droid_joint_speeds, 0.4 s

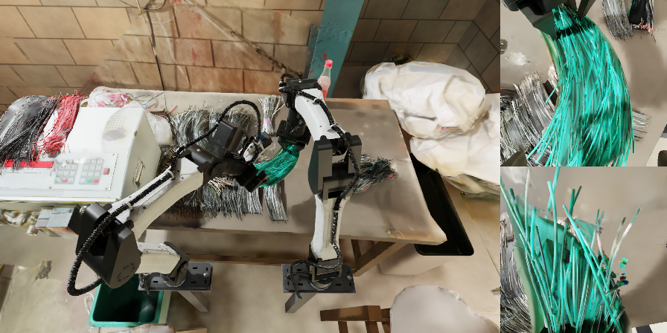R joints 11 116 109 -83 0 29, 378 -138 152, -1 0 -100, -31 -95 1, 38. L joints -34 72 58 -34 16 16, 263 -24 204, 38 -58 -72, -84 -55 0, 93. Camera -187 -4 877, 56 0 -83, 1 -100 1

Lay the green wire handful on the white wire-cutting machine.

[0.00, 0.00, 0.00, 0.00, 0.00, 0.00, 0.71, -0.08, 0.30, -0.04, 0.35, -0.04, 0.01, 0.00]
